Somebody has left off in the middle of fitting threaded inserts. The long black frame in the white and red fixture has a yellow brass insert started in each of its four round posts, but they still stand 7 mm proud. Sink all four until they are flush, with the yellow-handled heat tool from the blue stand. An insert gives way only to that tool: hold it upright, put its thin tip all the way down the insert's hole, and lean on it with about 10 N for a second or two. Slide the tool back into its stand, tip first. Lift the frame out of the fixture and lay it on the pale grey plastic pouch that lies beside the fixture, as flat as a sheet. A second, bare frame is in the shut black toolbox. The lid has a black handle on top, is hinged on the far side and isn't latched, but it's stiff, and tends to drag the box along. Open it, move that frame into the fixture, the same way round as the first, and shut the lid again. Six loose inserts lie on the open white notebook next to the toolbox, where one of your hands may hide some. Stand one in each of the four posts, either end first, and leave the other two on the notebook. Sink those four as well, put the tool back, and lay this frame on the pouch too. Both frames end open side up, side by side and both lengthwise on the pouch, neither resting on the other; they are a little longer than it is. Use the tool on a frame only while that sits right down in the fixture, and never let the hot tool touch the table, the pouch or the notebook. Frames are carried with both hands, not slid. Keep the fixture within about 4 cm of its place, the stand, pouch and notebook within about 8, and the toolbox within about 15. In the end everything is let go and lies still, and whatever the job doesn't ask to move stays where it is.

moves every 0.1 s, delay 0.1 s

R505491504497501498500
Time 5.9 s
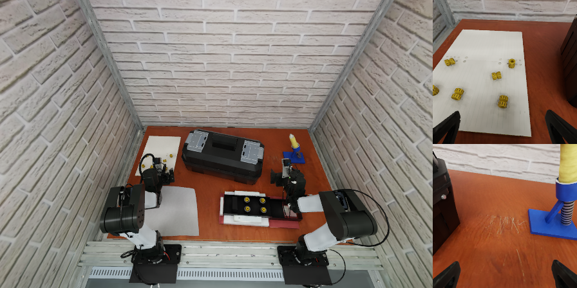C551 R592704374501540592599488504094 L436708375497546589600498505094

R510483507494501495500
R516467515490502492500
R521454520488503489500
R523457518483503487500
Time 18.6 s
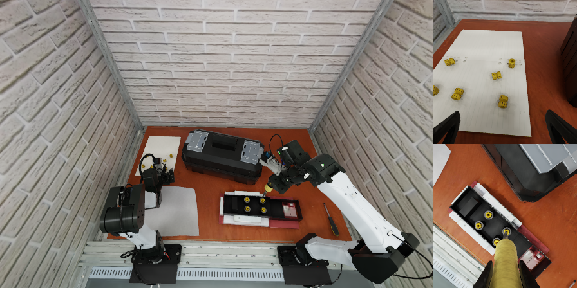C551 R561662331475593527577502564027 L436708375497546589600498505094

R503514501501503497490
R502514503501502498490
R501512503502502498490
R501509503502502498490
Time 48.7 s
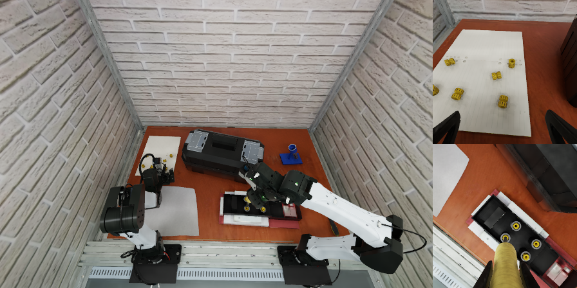C551 R540666323473590534578500563027 L436708375497546589600498505094

R526491494500500500490
R536497492
R539498492502499501490
R535500491
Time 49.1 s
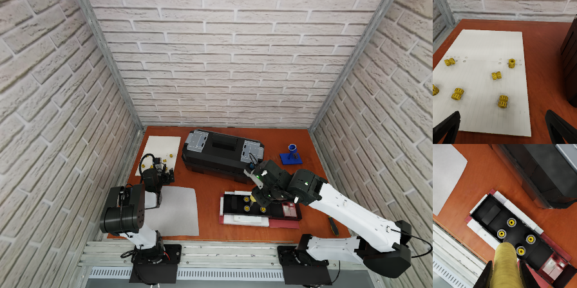C551 R546664322473590535579500561027 L436708375497546589600498505094

R527503492501497500490
R521504494500496500490
R513504495499496500490
R510503495500496500490
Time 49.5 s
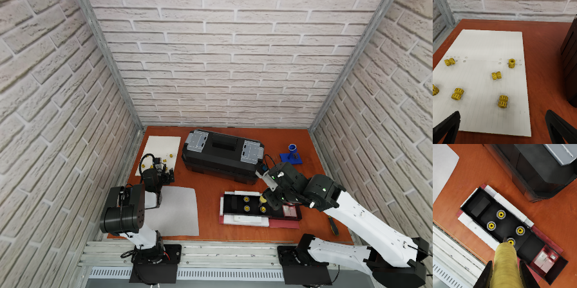C551 R555664321473589537579499561027 L436708375497546589600498505094

R508503495500496500490
R510504495
R511503496
R511503496
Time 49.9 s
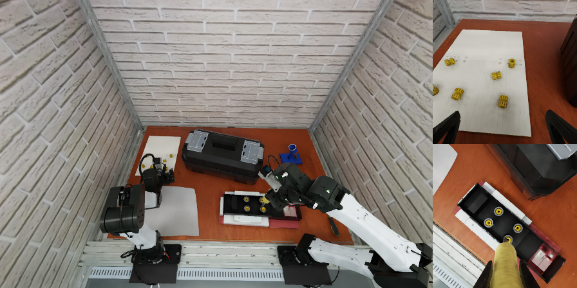C551 R558665320472589537579499562027 L436708375497546589600498505094

R510504495
R507503495
R504503495
R502502496
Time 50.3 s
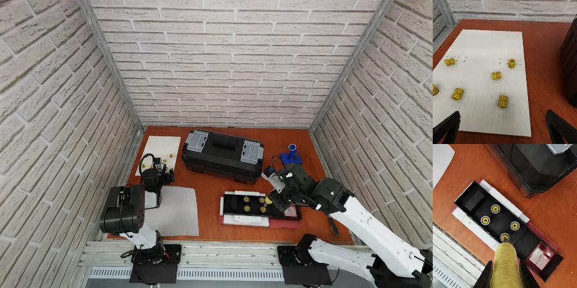C551 R560666320472588537579499562027 L436708375497546589600498505094

R502502497
R502501497
R502501497
R501501497
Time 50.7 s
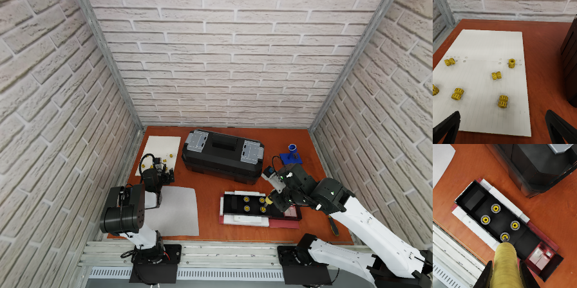C551 R560666320472589537578499563027 L436708375497546589600498505094

R501501497
hold
hold
hold
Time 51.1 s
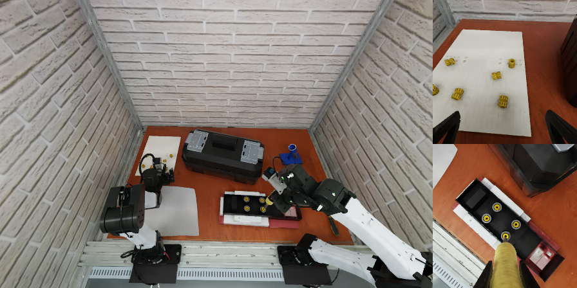C551 R560666319471589536577499564027 L436708375497546589600498505094

hold
R500500502
R500500503500501500490
R499501504
R498502504499501499490
R496503504
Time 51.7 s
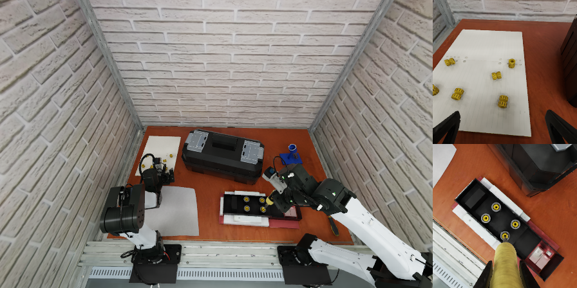C551 R561666319471589536578499563027 L436708375497546589600498505094

R496504505498500498490
R495505505497500498490
R494506506497500498490
R494506506497500497490
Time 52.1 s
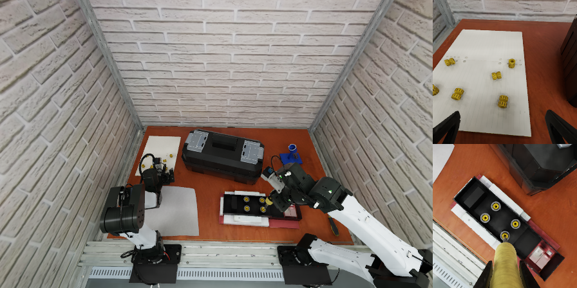C551 R560668320473590534578499563027 L436708375497546589600498505094

R496504504498500498490
R498501502
R499498501
R499498501
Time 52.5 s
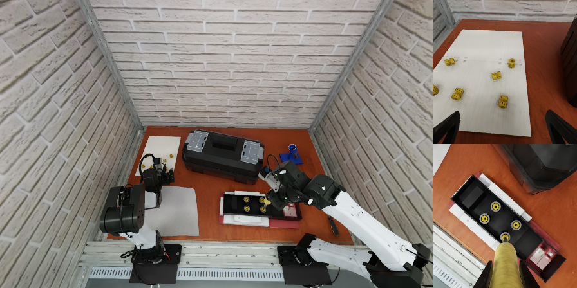C551 R559669321475591532578499563027 L436708375497546589600498505094

R499498501
R499498501
R499498501
R499498501
R499498501
R500498501
R500498501
hold
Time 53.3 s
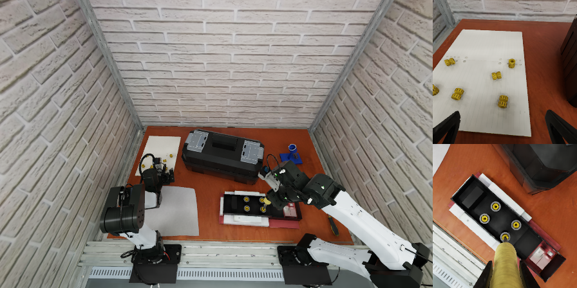C551 R559669321475591532578499563027 L436708375497546589600498505094

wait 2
R500504500
R501509500
R501515499
R501521499501500501490
R502522497
R503521497500500500490
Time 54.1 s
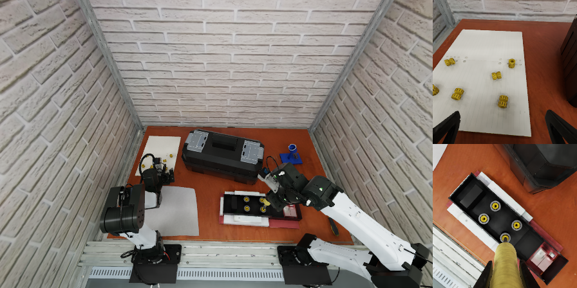C551 R559672321475591532578499563027 L436708375497546589600498505094

R502518497
R503520497498500498490
R503524496497500497490
R505526495496500496490
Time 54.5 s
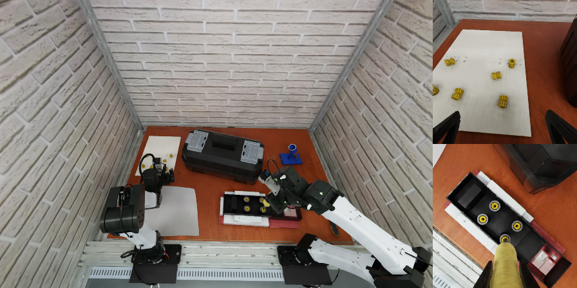C551 R560674321473590534578499563027 L436708375497546589600498505094

R506526493495500496490
R506527492494500495490
R506525492494500495490
R506525493494500495490
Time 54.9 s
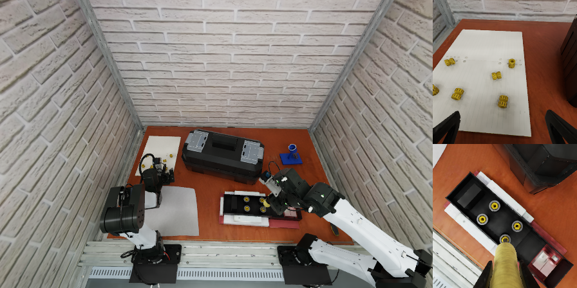C551 R560675320472589535578499563027 L436708375497546589600498505094

R506524493494500494490
R506525493493500494490
R506525493494500494490
R507524493494500495490
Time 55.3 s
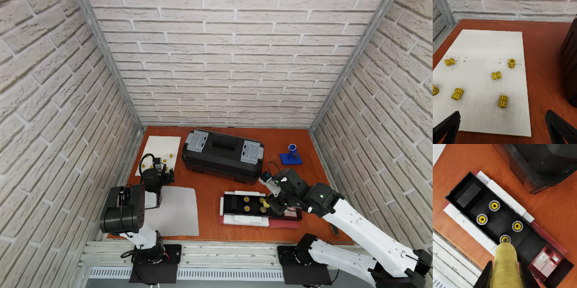C551 R560676320472589535578499563027 L436708375497546589600498505094

R506525492494500495490
R506526493494500495490
R506526493493500495490
R506526493493500494490
